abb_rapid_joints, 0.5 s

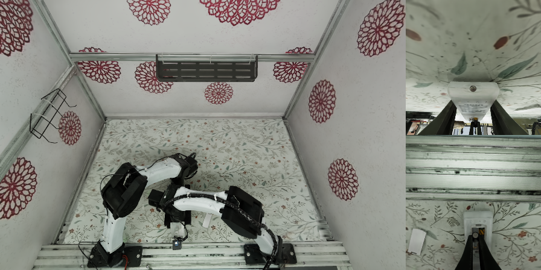R joints 70 120 90 -67 -11 -113, 101 57 40, -19 -2 -98, -3 100 -1, 9. L joints -42 119 79 -66 14 -43, 203 65 18, -35 0 -94, 4 -100 -1, 49. Camera -107 -26 915, 62 -2 -78, -2 -100 1
T_ROB_R: MoveAbsJ [69.8,120.1,90.3,-66.6,-11.3,-112.6], vmax, fine, tool0;
T_ROB_R: g_MoveTo 9.2;
T_ROB_L: MoveAbsJ [-41.9,118.8,79.5,-66.3,14.3,-43.4], vmax, fine, tool0;
T_ROB_L: g_MoveTo 48.9;

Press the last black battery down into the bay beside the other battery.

T_ROB_R: MoveAbsJ [74.8,120.8,90.8,-66.7,-1.1,-108.0], vmax, fine, tool0;
T_ROB_R: g_MoveTo 0.0;
T_ROB_L: MoveAbsJ [-42.0,118.6,78.8,-64.8,13.4,-43.7], vmax, fine, tool0;
T_ROB_L: g_MoveTo 34.9;
